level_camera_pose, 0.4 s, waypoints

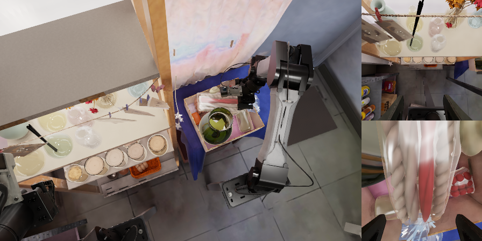R 272 986 394, -17 99 -3, -1 2 100, 92. L -290 496 -3, -17 86 49, 94 -1 35, 54. Camera 751, 1 96 28, 100 -1 0
R568747349483599497499502600092 L428624249483586549594499535054

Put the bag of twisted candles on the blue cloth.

R565757348483598497498502600092 L427624249482585549594499535055
